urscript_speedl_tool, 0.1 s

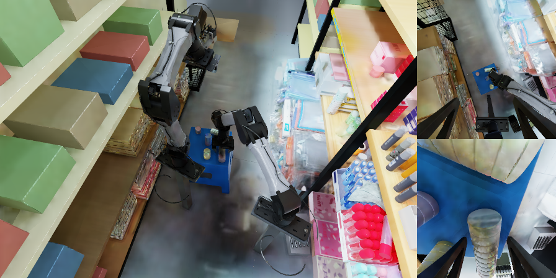R 81 1028 717, 0 100 -2, 100 -1 -5, 70. L -13 537 781, 27 87 42, 86 -2 -52, 92. Camera 1321, 0 79 61, 100 0 0

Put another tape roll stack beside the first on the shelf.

speedl(in_tool([-0.003, 0.003, 0.000, 0.00, 0.00, 0.00]), a=5) # right
rq_move(66) # right
speedl(in_tool([0.000, 0.000, 0.000, 0.00, 0.00, 0.00]), a=5) # left
rq_move(0) # left
